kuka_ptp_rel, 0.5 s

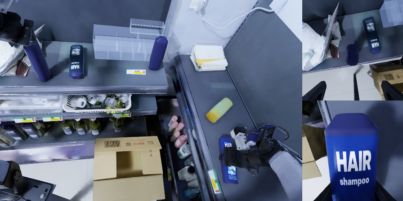R joints -22 85 53 -46 -7 -28, 275 -390 71, 23 6 -97, 13 -99 -3, 56. L joints 17 91 112 -80 4 6, 346 405 319, 50 9 -86, 18 -98 0, 92. Camera -1 2 698, 58 -4 -82, 21 -96 20

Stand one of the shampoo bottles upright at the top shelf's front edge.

R: PTP_REL {A1 13.44, A2 -6.46, A3 -4.15, A4 7.52, A5 -0.20, A6 11.05}
R: GRIP(15.5)
L: PTP_REL {A1 0.01, A2 -0.16, A3 0.13, A4 0.07, A5 -0.01, A6 -0.07}
